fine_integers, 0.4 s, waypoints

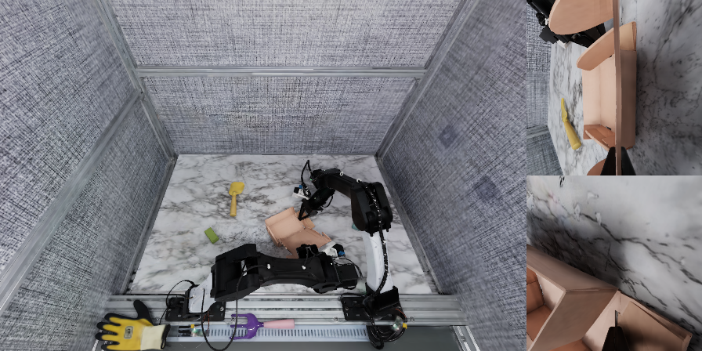R 347 -95 13, -32 56 -77, 37 -67 -64, 0. L 179 -76 102, 79 8 -60, -56 -29 -77, 2. Camera -124 72 881, 64 0 -77, 0 -100 0
34685,-9535,1314,-23797,-6187,2417,0,17894,-7637,10238,-19473,13775,-8911,219

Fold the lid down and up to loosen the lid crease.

35011,-10170,640,-24109,-6228,2388,0,17987,-7894,9997,-19151,13517,-9086,0
